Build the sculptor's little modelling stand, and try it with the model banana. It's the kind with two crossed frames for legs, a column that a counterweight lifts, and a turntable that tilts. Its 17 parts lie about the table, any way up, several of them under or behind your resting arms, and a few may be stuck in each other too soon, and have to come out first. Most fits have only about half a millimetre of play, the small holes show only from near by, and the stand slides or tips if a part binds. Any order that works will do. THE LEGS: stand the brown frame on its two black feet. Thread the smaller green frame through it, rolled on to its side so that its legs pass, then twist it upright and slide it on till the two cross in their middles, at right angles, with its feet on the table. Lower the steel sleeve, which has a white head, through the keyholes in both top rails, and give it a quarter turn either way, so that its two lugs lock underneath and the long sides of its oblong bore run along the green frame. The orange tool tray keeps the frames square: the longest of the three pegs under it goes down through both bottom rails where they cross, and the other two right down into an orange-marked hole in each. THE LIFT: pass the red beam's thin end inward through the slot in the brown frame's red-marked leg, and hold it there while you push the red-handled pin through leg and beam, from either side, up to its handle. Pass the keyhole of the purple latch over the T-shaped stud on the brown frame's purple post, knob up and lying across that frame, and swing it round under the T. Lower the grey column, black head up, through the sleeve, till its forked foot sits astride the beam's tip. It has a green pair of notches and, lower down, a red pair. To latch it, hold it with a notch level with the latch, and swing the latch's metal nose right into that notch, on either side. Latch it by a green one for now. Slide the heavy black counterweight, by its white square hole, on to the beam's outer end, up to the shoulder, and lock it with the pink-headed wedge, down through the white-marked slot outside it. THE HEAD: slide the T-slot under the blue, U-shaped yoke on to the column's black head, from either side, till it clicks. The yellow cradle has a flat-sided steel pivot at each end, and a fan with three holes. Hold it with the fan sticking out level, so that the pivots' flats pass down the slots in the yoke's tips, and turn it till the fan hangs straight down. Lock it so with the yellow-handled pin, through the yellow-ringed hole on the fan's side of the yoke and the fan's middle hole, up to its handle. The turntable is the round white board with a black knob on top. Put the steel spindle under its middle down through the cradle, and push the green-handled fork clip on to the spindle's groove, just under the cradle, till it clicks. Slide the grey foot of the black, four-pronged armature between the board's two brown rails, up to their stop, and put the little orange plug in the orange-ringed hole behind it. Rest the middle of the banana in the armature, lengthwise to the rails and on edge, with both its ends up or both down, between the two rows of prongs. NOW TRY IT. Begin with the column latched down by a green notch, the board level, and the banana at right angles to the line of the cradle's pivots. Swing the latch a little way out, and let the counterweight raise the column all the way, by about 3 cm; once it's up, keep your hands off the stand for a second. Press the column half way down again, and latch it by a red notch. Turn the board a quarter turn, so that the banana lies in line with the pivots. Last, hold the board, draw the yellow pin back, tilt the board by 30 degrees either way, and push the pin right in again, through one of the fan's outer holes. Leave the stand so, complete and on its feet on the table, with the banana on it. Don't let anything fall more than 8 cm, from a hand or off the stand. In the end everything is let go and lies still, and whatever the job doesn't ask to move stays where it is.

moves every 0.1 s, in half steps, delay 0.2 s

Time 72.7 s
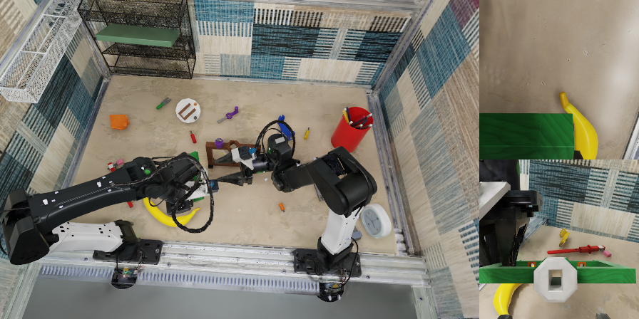C560 R488695350402503482482490598051 L468708331527595516518511402014

R484502499
R470500496502500500500
R463500495
R468498499
R476502504
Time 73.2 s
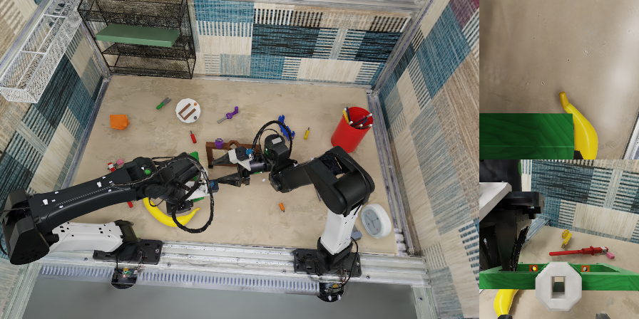C560 R486695349402504481480490598051 L468708331527595516518511402014

R480502506
R482502505
R482502503
R482502503
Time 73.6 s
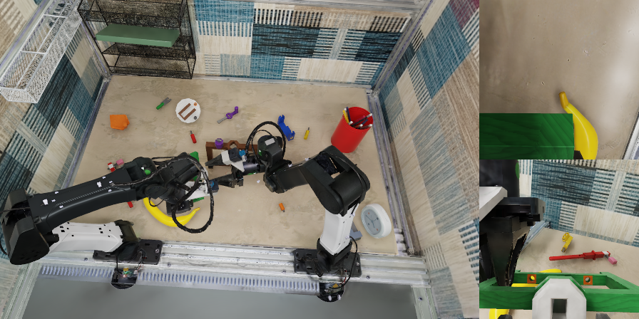C560 R481695348402503480480489597051 L468708331527595516518511402014

R482504503500504500500
R486502505
R492500505
R498498506
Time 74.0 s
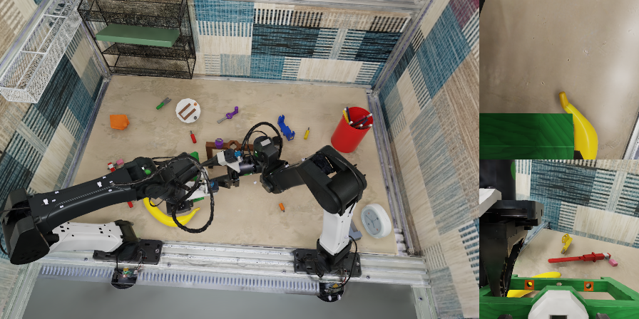C560 R478695347402504480480489597051 L468708331527595515518511402014

R500496506
R500496504
R500496504
R500496504
R500496502
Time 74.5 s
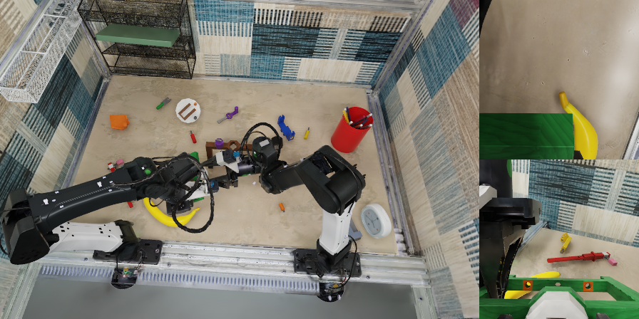C560 R477696348402504481481489598051 L468708331527595515518511402014

hold
hold
R500498500500500500460
R500498500500500500460
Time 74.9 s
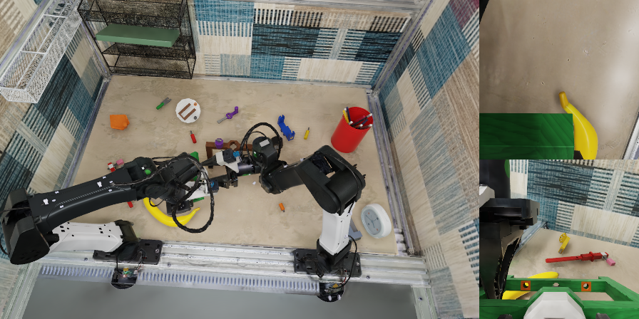C560 R477696348402504482482489598051 L468708331527595515518511402014

R500498500500498500465
R500498500500498500465
R500498500500498500464
hold
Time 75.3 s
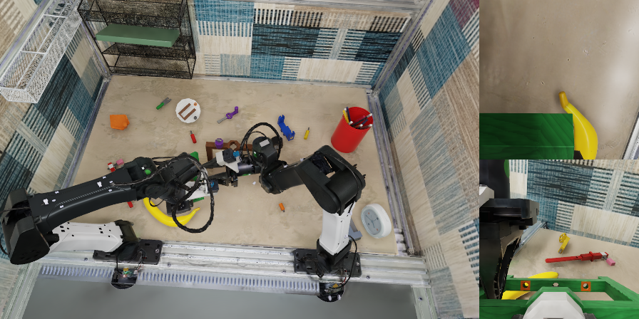C560 R477696348402504482482489598036 L468708331527595515518511402014

hold
hold
hold
R502498502500500498490
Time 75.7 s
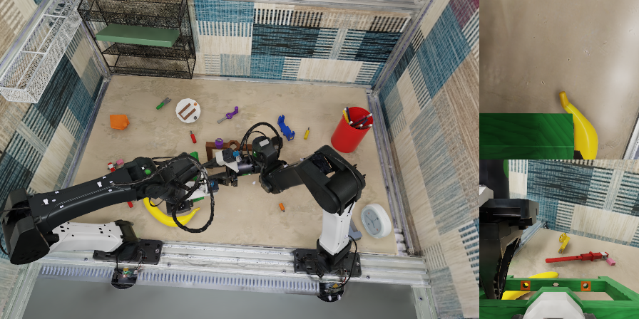C560 R477696348402504482482489598036 L468708331527595516518511402014

R504498502498500496490
R506496504
R508494503498500494490
R510494501500498494490
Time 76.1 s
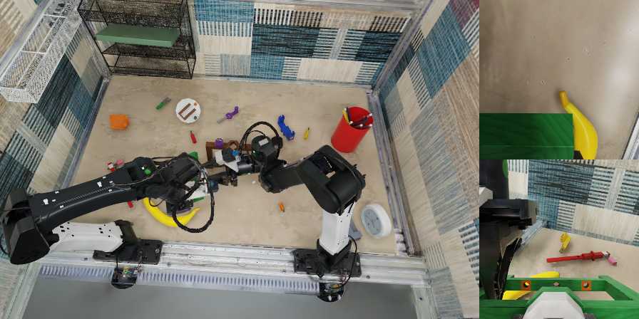C560 R477696348402504481481490598036 L468708331527595515519511402014

R512492501500498494490
R514492501
R514492501500498494490
R512492501500500498490
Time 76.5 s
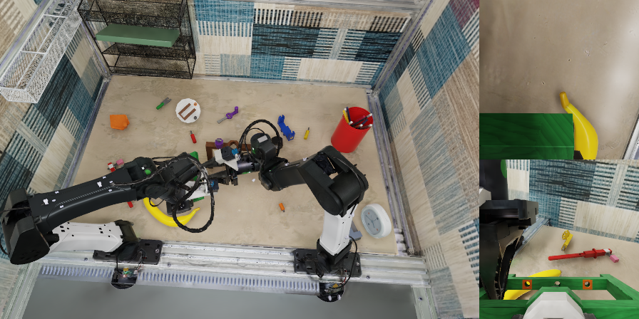C560 R477695348402507480480492598036 L468708331527595516519511402014

R512494499 L496502498
R510496499500502504490 L494502496
R512496499 L494502496
R512494499500504506490 L494502496
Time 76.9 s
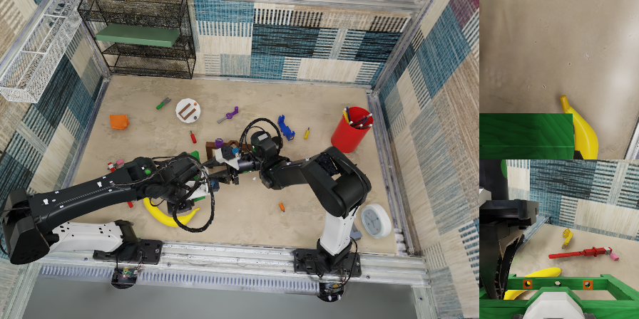C560 R478695349402508480479492598036 L469708332528595516519511402014

R512494499501504508490 L494502496
R512494501503504510490 L492502497
R510494501503504510490 L492502499
R510494503503504510490 L494502498
